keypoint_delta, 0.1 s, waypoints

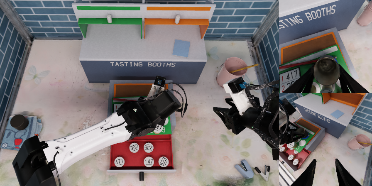R 249 605 263, -43 65 63, 82 0 57, 48. L 46 698 306, 17 77 61, 95 4 -30, 55. Camera 867, -1 89 45, 100 1 0

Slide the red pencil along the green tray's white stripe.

R500500500512501508488500492 L500498500495500502505500498
